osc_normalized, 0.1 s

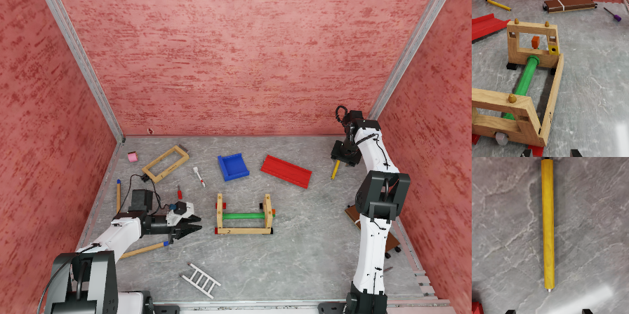R 519 -390 98, 21 -12 -97, -49 -87 0, 42. L 242 159 135, 17 -93 -33, -98 -18 1, 24. Camera -101 51 885, 63 -2 -77, -1 -100 1

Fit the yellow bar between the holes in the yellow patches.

[0.022, -0.010, -0.067, -0.003, -0.004, 0.000, 0.10, -0.001, 0.001, -0.003, -0.001, 0.004, 0.003, 0.48]
